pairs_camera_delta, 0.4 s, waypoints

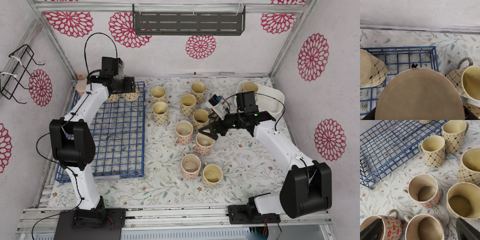R 107 13 838, -78 8 63, 47 -59 66, 91. L -249 -157 963, 11 -13 99, 99 -6 -12, 76. Camera 913, 1 -52 -85

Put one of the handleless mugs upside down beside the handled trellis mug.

R: position x=+24 y=+40 z=+12 rotation rx=-1.5 ry=+9.9 rz=-8.4 grip=+1 | L: position x=-2 y=-18 z=+47 rotation rx=+2.9 ry=-5.6 rz=+4.6 grip=-41
